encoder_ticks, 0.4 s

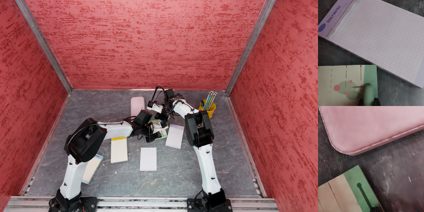R joints 18 138 109 -39 -31 -51, 489 -59 28, 14 56 -81, 97 -25 -1, 0. L joints -39 125 79 -6 23 29, 361 -77 27, 17 -66 -73, -97 -25 -1, 8. Camera -118 -63 884, 63 -1 -77, 1 -100 2
2256,3621,3291,1600,1696,1466,0,1601,3472,2947,1977,2313,2374,8

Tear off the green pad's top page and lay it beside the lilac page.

2253,3619,3257,1618,1703,1465,0,1610,3445,3006,1873,2317,2383,0
